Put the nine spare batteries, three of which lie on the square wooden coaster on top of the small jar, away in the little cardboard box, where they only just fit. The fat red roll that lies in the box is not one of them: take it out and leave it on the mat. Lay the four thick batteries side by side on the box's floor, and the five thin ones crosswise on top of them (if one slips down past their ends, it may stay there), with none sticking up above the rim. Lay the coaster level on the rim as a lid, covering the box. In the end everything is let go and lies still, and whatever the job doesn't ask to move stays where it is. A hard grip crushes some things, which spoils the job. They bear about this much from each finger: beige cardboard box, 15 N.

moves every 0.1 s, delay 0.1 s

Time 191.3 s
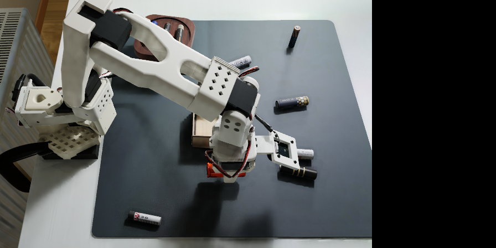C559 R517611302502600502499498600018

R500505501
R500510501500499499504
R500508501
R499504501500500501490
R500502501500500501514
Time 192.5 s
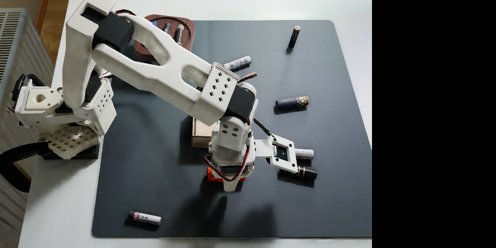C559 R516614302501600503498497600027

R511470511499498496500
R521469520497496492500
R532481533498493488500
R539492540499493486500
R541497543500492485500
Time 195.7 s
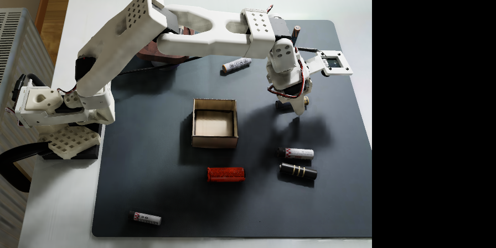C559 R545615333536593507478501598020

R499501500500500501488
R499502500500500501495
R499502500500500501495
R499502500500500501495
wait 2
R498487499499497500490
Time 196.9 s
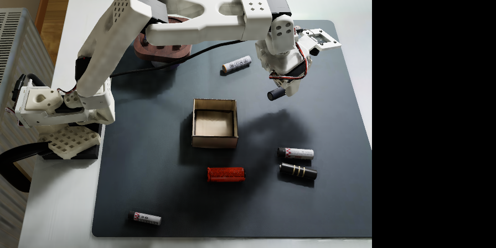C559 R539605332526597505431514571013

R479491491487452504504
R479493491488452505490
R479494491490451506495
R480494491491451505495
R479495491493450505495
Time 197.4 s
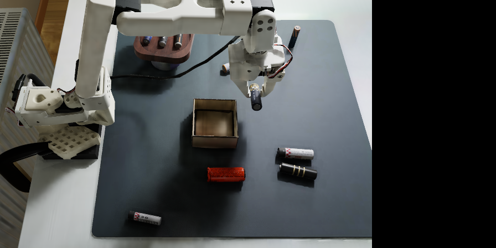C559 R528603328511599503403511479013

R479495491495450506490
R479496492497451506490
R480497492499450505504
R481499492500453505500
R482500493502458505490
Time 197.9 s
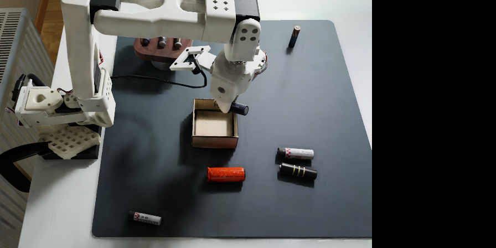C559 R517602325496600502463501407013

R487502494502469503490
R493503495502479500490
R497505496501489499504
R499506497500496499500
R500503498500499499490
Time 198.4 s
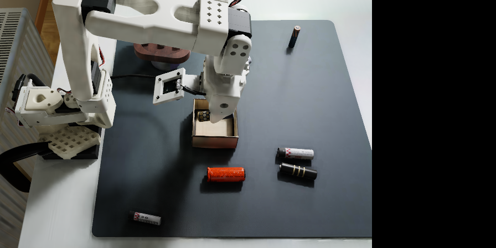C559 R512605323490599503499503400013

R500500498
R501498498500500499504
R501498498
R501498498500501498490
R501498498
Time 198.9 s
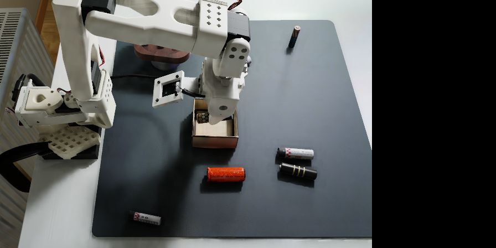C559 R512605323490599503499503400013

R501499498
hold
R501499500500500499504
hold
R500500500500500500490
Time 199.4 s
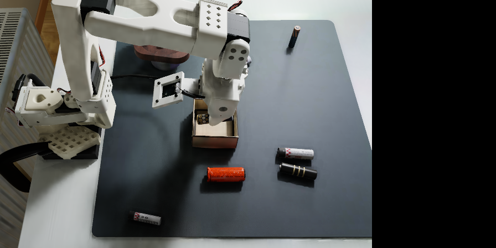C559 R512605323490600503499503400013

hold
R501508500
R501517500500502500504
R499518500
R497515500500500502490
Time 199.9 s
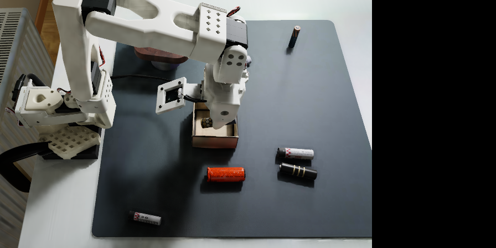C559 R513609323494600503499503400013

R498509500
R498505500500501502504
R499503500500501502514
R498502500500500502505
hold
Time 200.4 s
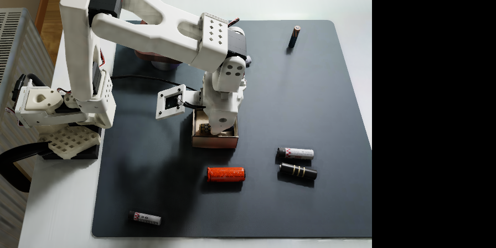C559 R513612323493600503499503400021

R499502500
hold
hold
hold
hold
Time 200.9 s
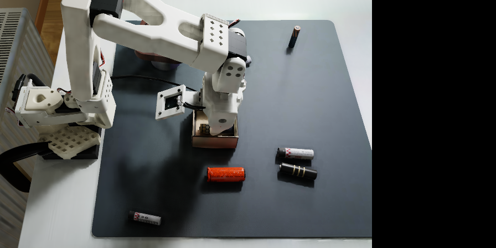C559 R513612323492600503499503400018

R500487500500501500500
R500474500
R505472508498517498500
R508475515497533497500
R508484520496541498500
R508492521496548499500
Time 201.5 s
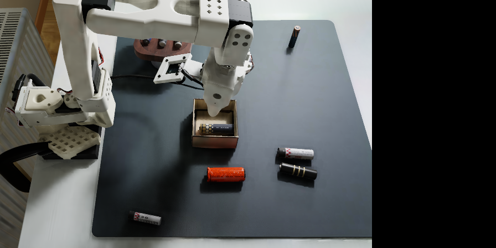C559 R514602327492600502453498412018

R508496522497548499500
R508497522497548499500
R508499522498548499500
R508499522498548498500
R508499522499548497500
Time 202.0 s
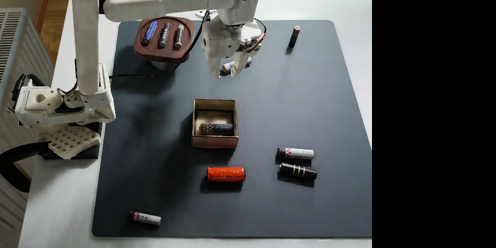C559 R519600338497600501401497490018

R508500522500548497500
R508502522501549497505
R508504522502549498505
R507508520502543499500
R506511519501539500500
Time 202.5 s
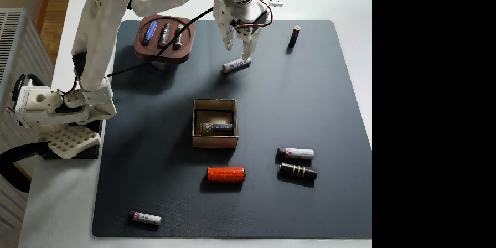C559 R523603348502600502434500575022

R505514515501527500500
R504516511501514499500
R502513506501507499500
R499510503500501500500
R498505502
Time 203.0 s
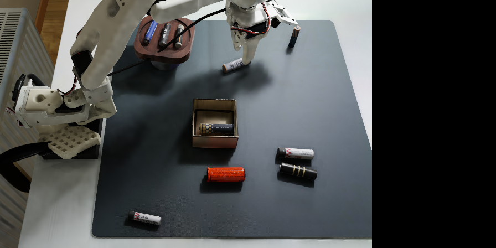C559 R525610351502600503459499591023

R498501503
R499500503
R499500503
R499500503
R499500503
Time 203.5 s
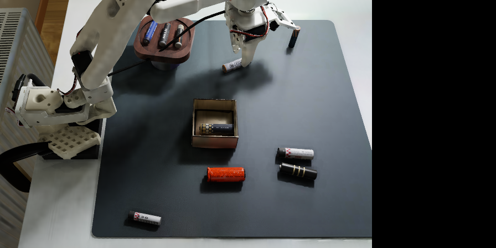C559 R525610352502600502459499591023

hold
hold
hold
R499506500
R499513500
R499513500
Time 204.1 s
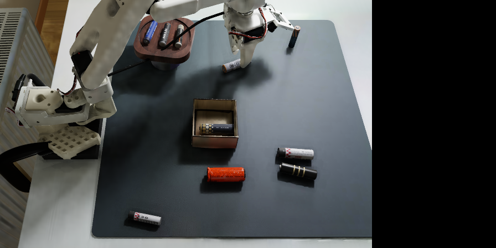C559 R525613352502600502458499591023

R499509500
R499506500
R499504500
R499503500499500501485
R499502500499500501485
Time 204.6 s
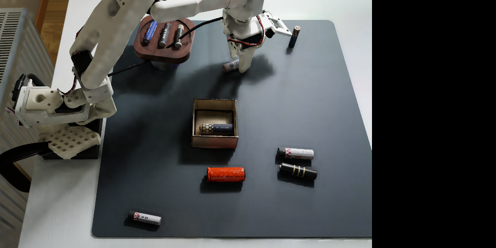C559 R525615352502600502458499591017

R500501500500500501491
R500500500500500500495
R500500500500500500495
R500500500500500500495
R500488498
R500477496500502500490
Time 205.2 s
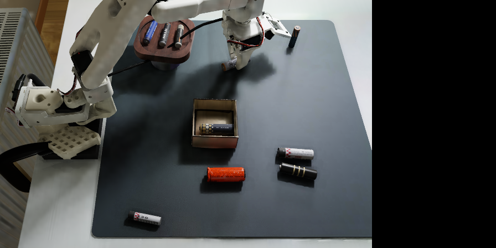C559 R524615352499600501459499591013

R496474483500508499490
R493474472501512497504
R485484457500517500500
R482488451500520500490
R483494454500519501490
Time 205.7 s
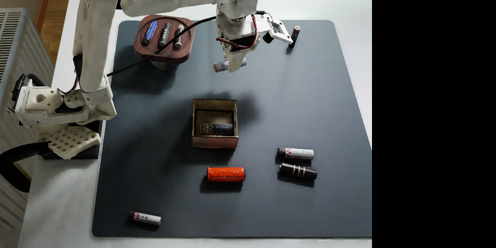C559 R518604336501600502480498598013

R485498461500515501504
R489502473500510500500
R494505483500507499490
R496507491500503500490
R499507495500501500504
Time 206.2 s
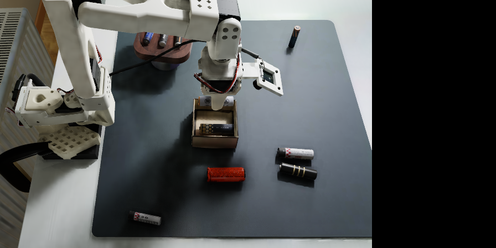C559 R513605324500600502499498600013

R500504498
R500501498500500499490
hold
R500500498500500500504
hold
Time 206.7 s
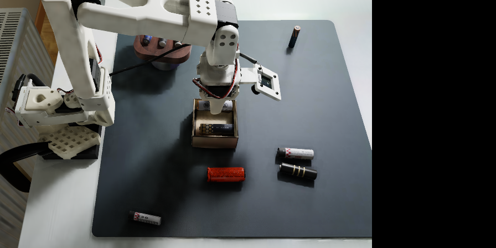C559 R513606324500600502499498600013

R501500498500500499490
hold
R500500499500500500504
hold
R500500500500500500490
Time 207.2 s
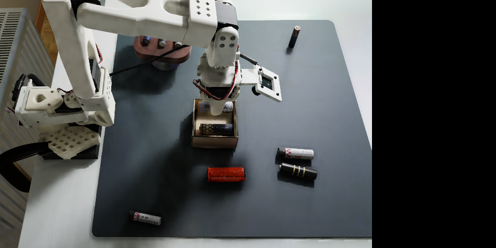C559 R513606323500600502499498600013

hold
R500509500500501500504
R500518500500503500500
R498516499500502501490
R497513498
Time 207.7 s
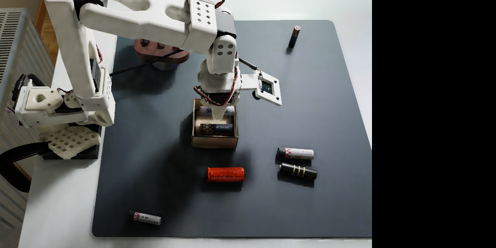C559 R514611323502600502499498600013

R499508499500500500504
R499505500
R500502500500501500514
R499501500500501500512
R499501500500500500509
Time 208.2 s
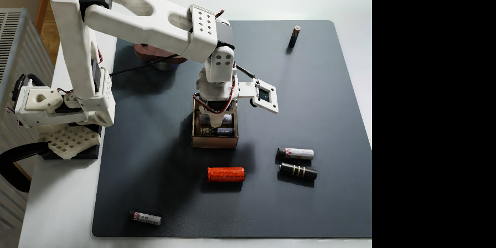C559 R513613323503600502500498600023

hold
hold
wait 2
R500488500
R501476500
R508465496500502497500
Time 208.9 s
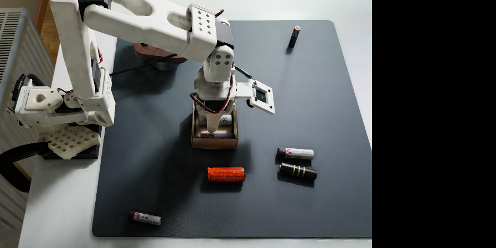C559 R512610323499600502500498600024

R514459492500503494500
R530470480500507489500
R543484471499510486500
R547496467499511486500
R550499467498511482500
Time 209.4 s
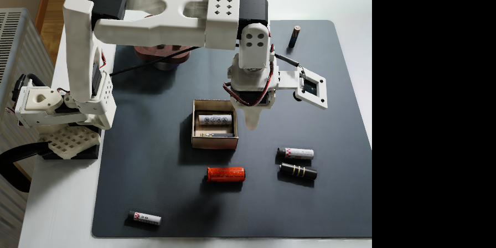C559 R530597312520598500515497599025

R539513474498509486500
R528524482498506489500
R513525491499503496500
R503521497
R500515500
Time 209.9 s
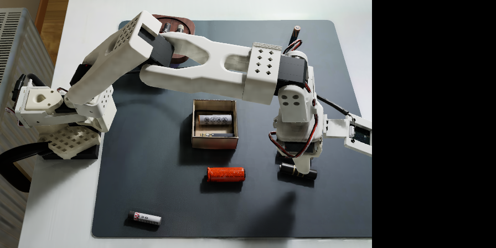C559 R543607303535593495522497597025

R499510500
R500505500
R500502500
hold
hold
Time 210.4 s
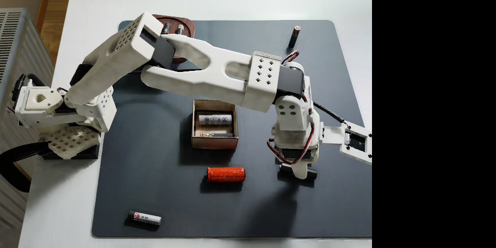C559 R542609304534594495522497597025

R499507500
R498514499
R498514499
R499511500
R499507500
R499504500
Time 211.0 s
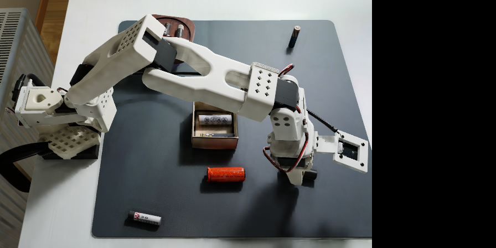C559 R542615303534594495523497597025

R500502500500500500483
R500501500500500500483
R500500500500500500490
R500500500500500500495
R500500500500500500495
